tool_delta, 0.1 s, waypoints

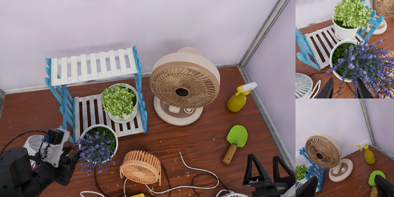R 317 550 134, -6 0 100, 91 42 5, 93. L -211 608 170, 37 60 71, 92 -10 -39, 35. Camera 807, 1 86 50, 100 -1 0

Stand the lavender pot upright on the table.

R500500500 L499475524514510486501
